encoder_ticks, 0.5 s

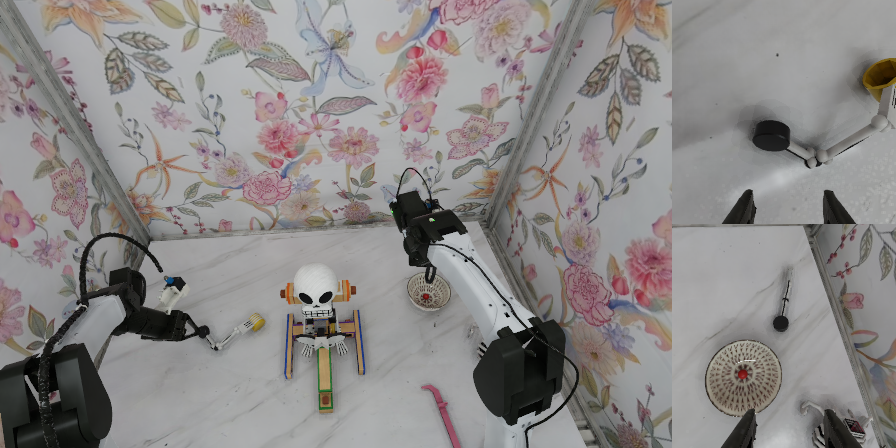R joints 15 110 110 -69 35 22, 441 -288 222, 43 -49 -76, -33 -87 37, 42. L joints 15 107 76 -52 27 25, 372 327 72, 23 -41 -88, -25 -90 36, 44. Camera -60 -28 866, 70 -3 -72, -6 -100 -2
2216,3298,3296,1263,2447,2300,42,2222,3266,2916,1453,2358,2334,44

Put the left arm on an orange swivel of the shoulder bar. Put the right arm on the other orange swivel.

2129,3425,3413,1227,2330,2149,42,2273,3239,2825,1585,2453,2315,44
